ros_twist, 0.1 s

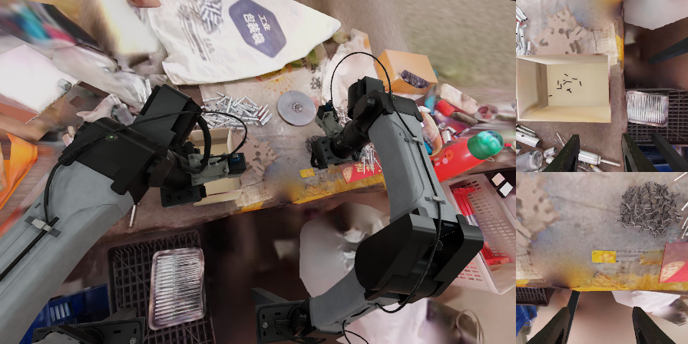R 375 -305 123, 1 0 -100, 20 -98 0, 61. L 299 10 193, 11 -37 -92, -99 -14 -6, 42. Camera 150 1 700, 31 -21 -93, -6 -98 20

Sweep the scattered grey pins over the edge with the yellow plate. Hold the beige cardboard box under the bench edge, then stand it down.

right_twist: {linear: {x: 0.000, y: 0.000, z: 0.000}, angular: {x: 0.00, y: 0.00, z: 0.00}}
right_gripper: {position: 0.062}
left_twist: {linear: {x: 0.003, y: -0.001, z: -0.001}, angular: {x: 0.00, y: 0.00, z: 0.00}}
left_gripper: {position: 0.042}
